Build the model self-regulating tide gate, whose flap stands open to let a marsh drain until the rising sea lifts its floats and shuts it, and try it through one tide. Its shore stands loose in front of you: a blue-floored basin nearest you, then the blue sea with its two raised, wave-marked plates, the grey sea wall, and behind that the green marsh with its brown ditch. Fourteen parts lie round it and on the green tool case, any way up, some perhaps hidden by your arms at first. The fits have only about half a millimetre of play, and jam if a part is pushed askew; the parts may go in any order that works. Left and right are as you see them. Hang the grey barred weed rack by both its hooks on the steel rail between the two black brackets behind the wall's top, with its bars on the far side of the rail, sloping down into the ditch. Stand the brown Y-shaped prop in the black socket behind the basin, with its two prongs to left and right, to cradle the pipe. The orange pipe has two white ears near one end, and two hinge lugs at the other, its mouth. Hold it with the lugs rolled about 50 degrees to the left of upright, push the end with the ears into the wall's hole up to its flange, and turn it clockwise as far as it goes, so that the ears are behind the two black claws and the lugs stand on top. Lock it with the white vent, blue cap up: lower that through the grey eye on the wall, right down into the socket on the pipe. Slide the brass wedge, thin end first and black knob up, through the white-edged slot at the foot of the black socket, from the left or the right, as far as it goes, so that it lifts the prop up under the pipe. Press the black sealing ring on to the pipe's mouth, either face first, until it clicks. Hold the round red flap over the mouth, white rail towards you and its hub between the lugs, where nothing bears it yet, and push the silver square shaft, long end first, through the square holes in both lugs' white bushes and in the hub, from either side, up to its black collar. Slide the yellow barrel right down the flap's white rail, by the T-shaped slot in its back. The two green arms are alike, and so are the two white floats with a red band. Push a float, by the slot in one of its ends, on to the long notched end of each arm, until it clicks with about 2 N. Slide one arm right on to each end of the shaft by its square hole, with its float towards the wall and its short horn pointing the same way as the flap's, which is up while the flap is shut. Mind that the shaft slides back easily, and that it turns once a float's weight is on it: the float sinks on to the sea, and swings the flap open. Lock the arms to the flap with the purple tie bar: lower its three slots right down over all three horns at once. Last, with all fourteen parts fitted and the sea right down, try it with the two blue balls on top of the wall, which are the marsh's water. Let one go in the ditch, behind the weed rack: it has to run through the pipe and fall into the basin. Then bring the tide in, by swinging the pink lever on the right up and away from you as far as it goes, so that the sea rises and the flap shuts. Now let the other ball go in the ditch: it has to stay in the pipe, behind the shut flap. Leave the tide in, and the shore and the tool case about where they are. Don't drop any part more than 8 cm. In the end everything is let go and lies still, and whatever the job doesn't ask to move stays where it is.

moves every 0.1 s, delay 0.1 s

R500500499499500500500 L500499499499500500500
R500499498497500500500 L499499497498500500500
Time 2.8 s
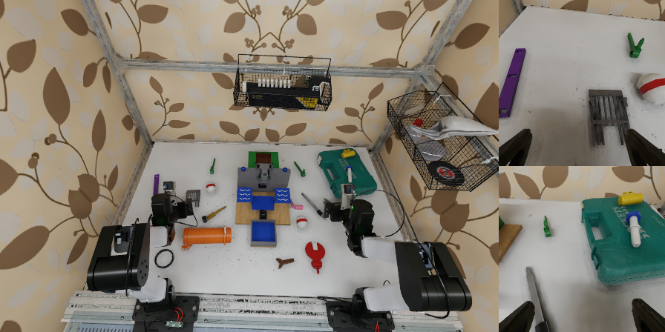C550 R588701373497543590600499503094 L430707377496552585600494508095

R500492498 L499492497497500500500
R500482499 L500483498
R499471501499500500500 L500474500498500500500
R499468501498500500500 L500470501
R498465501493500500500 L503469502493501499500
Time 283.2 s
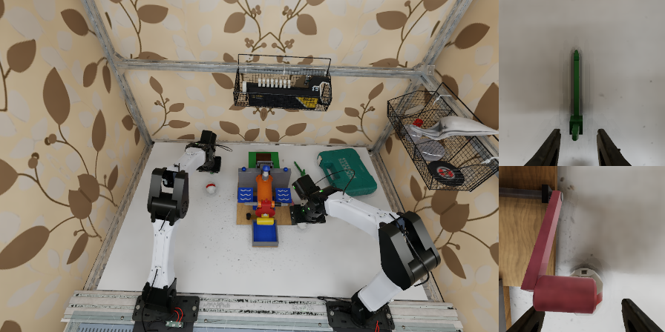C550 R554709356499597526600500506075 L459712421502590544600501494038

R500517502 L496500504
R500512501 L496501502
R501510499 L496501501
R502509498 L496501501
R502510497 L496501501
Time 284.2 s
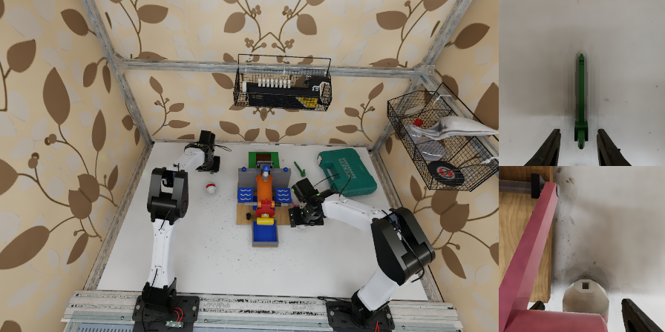C550 R554714356498597525600500507075 L458712422502589545600501495038

hold
hold
hold
R501501499499500499460 L500501499499500500462
R500500499499500499460 L501501499499500500462
R500500499500500500460 L500501499499500501485
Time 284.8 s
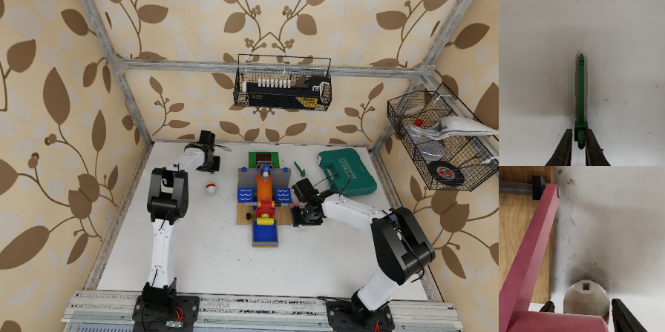C550 R554714356497597526600501507048 L458712422502589545600501495010

R500500499500500500461
R500500499500500500462
R500500500500500500462
hold
hold
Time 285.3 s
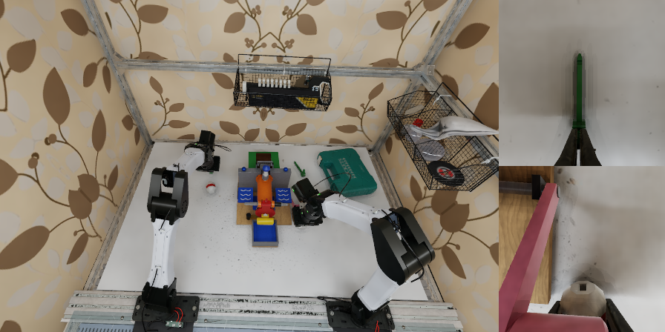C550 R554714356497597525600501507040 L458712422502589545600501495005

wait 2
R501497498499500499490 L502498497
R501495496 L504496495498501500496
R501488491496499499490 L504483493498501499496
R501482487494498498490 L504471490497500497496
R500472484494495499490 L509451485499500493496
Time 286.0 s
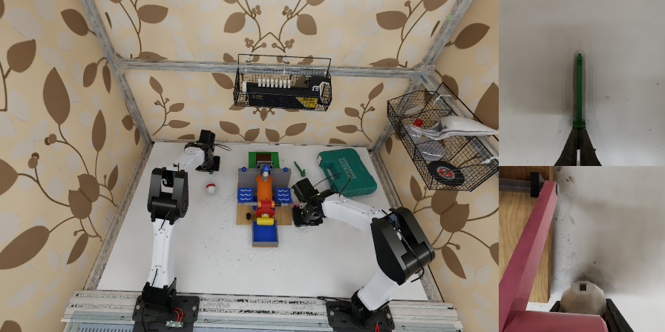C550 R554714355498597523600500507040 L458711421501591542600501495005

R498463484495493501490 L514433481502499489495
R494453490499489504490 L520416472504499484495
R491447495503486507490 L525401467507498480495
R487446505509484509490 L530400459507499476495
R485447513513483511490 L532410450505499474495
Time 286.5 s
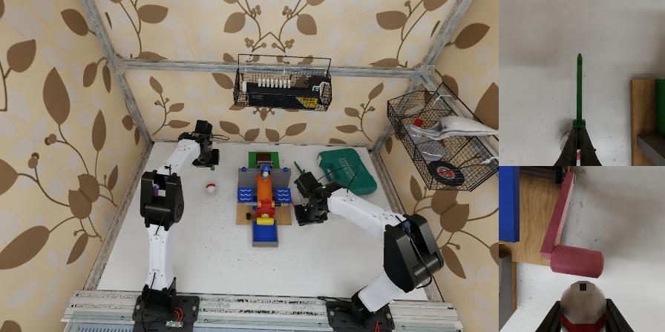C550 R553702352495598519599502517040 L462691413513590541599487496005

R484452520517484511490 L533425442500500472495
R484455526519486511490 L533435438498501471495
R484459531521487511490 L534438436497502470495
R482458535523487511490 L534438433496503469495
R481456538525488511490 L535436431496504468495
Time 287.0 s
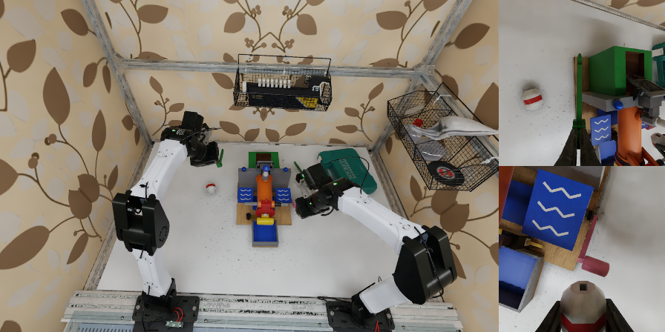C550 R550692357482593531594507534040 L472665393540582541590457497006

R480453540527488511490 L535437428495505468495
R479450541529487512490 L534441426493506468495
R479448541530487512490 L532443425492507467495
R479446540531487511490 L528447429492508469495
R480445538532487510490 L525451433492509471495
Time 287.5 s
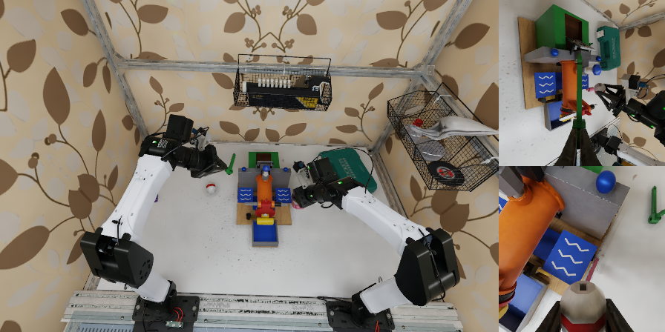C550 R546684369469582548588505548040 L482645368568565533569428499005

R480445536532486509490 L522457442493510475495
R481445534533486509490 L519463449493510478495
R482443532534485508490 L516469458494509482495
R481442530535485508490 L514472462495509484495
R480438529538484507490 L512474466496509485495
